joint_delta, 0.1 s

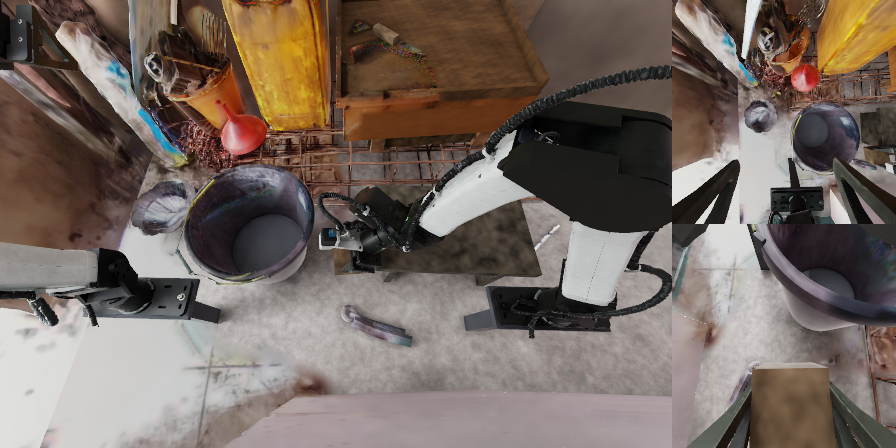R joints 65 122 48 16 -18 -26, 125 -8 251, -7 59 -80, 99 11 -1, 71. L joints 12 77 98 -84 6 12, 275 444 634, 48 -1 -88, -1 -100 0, 94. Camera -88 -2 872, 43 3 -90, 3 -100 -1

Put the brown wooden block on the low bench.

R442444476430468471487
